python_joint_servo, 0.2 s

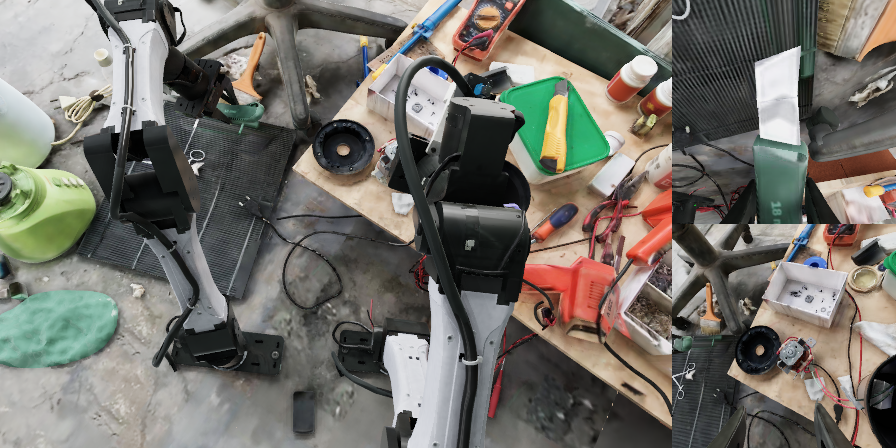R joints -1 57 82 -70 -7 15, 243 -148 326, 72 8 -69, -16 -95 -27, 44. L joints 17 125 119 -87 26 -55, 419 164 145, 6 -43 -90, 92 -32 22, 31. Camera -43 -43 842, 33 0 -94, 3 -100 1
right.servo_j([-0.009, 0.994, 1.436, -1.225, -0.130, 0.258])
right.gripper.move(0.044)
left.servo_j([0.291, 2.184, 2.085, -1.515, 0.461, -0.967])
left.gripper.move(0.031)

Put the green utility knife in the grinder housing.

right.servo_j([0.071, 0.953, 1.363, -1.160, -0.143, 0.327])
right.gripper.move(0.045)
left.servo_j([0.260, 2.039, 1.963, -1.487, 0.606, -1.013])
left.gripper.move(0.020)
